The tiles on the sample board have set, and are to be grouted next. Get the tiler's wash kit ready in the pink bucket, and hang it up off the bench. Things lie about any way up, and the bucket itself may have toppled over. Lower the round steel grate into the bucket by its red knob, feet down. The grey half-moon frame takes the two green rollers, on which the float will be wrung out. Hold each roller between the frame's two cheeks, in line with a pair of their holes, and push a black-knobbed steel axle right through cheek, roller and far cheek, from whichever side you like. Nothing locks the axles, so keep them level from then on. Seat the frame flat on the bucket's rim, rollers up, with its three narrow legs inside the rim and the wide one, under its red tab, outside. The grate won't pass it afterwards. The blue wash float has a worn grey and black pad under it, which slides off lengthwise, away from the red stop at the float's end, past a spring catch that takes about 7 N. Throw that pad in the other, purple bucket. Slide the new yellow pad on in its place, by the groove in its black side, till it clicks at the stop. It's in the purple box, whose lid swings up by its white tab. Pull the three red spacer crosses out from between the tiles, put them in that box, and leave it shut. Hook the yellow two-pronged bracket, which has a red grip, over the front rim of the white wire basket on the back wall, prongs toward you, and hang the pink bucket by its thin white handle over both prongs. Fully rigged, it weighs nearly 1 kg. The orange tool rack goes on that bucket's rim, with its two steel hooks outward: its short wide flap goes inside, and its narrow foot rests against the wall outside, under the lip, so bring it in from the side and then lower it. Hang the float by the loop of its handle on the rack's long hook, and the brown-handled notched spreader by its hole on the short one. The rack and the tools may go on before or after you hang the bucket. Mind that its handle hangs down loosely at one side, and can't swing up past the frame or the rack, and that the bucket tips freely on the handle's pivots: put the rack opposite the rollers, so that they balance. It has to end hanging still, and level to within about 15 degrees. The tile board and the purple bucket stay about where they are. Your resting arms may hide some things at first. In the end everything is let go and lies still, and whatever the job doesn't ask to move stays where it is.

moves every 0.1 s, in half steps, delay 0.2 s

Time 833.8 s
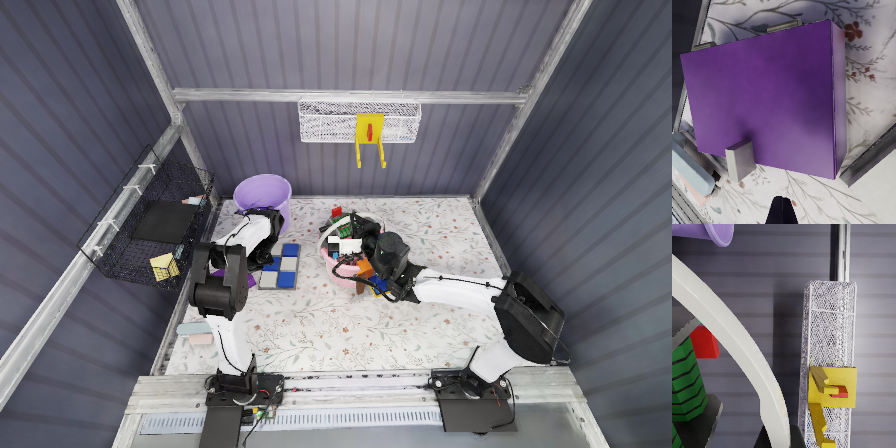C550 R512649383457499590499400498008 L427698364448585490572550547000

R504506501
R503506500
R502506501
R502504501
R502504501
R502504501
R502506501
R502506501
R502506501
R502506501
R502506501
R502504501
R502504501
R502502501
R502500501
R502494501
R502488501
R502482501
R499476502
R496474502
R494472501
R493472499
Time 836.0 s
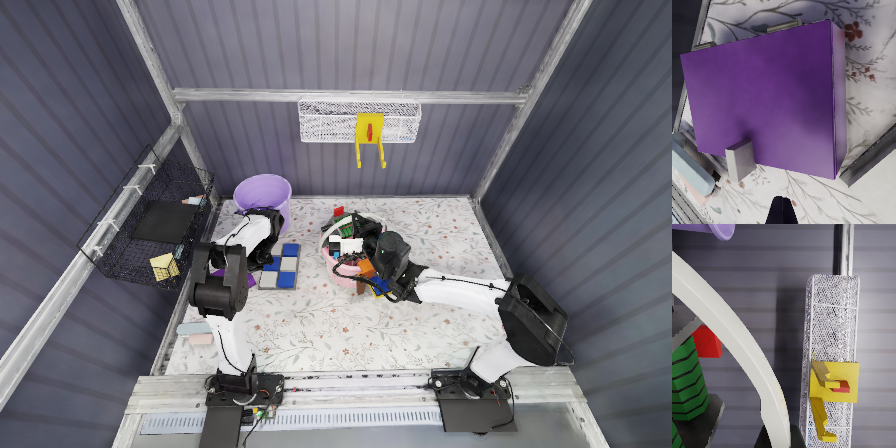C550 R513649383459501591499400500008 L427698364448585490572550547000

R491472498
R493472499504496501493
R493472499504496501493
R493472499506496502493
R493472499506496502493
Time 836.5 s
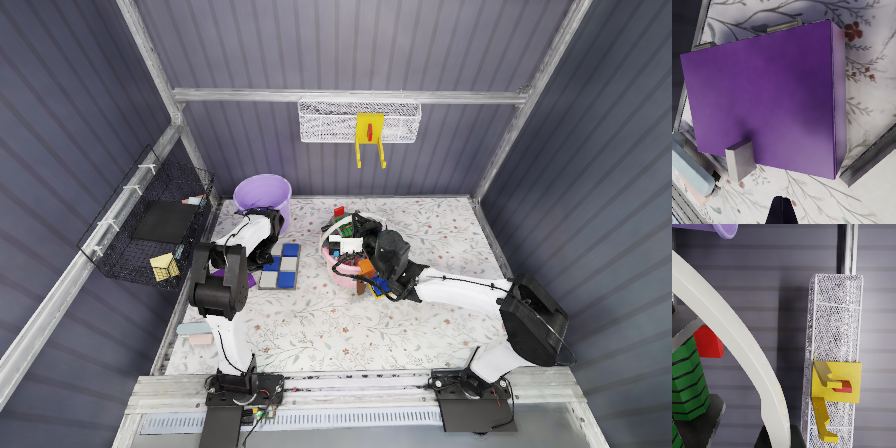C550 R513649384459502591498400502008 L427698364448585490572550547000

R493472499506496502493
R493472499506496502493
R493472499506496502493
R493472499506496502493
R493472499506496502493
R494472498505496504493
R494474498505496504493
R494472498506496505493
R497472498506498505493
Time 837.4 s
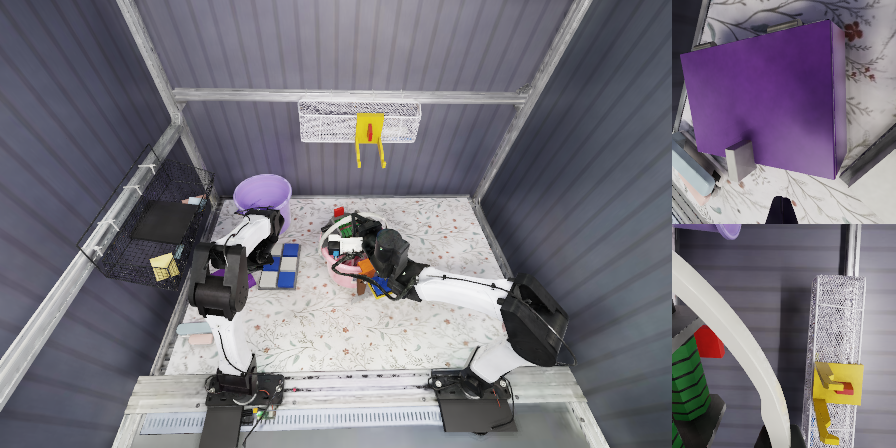C550 R513649384459504591497400503008 L427698364448585490572550547000

R497472498508498506493
R497472498508498506493
R497472498508498506493
R498472499508498506493
R497472498508498506493
R498472499508498506493
R498472499508498506493
R498462499511498509493
R498452496511498511493
R498442496515498514493
R501434496518498516493
R501424496518498519493
R502416494521498522493
R504406495523498523493
R505398494525498527493
R506388492526498528493
R505378491528498529493
R506368489529498531493
R509360489531498532493
R511350489533498536493
